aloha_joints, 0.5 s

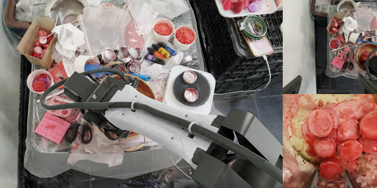R joints 50 111 73 -53 2 80, 225 33 32, 2 -1 -100, -50 -87 0, 42. L joints 13 78 99 -84 7 11, 277 273 317, 47 -2 -88, -1 -100 2, 92. Camera 106 6 678, 29 -8 -95, -9 -99 5
[0.224, 1.358, 1.725, -1.473, 0.129, 0.199, 1.00, 0.873, 1.933, 1.280, -0.922, 0.034, 1.400, 0.45]

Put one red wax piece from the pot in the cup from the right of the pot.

[0.224, 1.358, 1.725, -1.473, 0.129, 0.199, 1.00, 0.875, 1.944, 1.280, -0.914, 0.034, 1.403, 0.46]
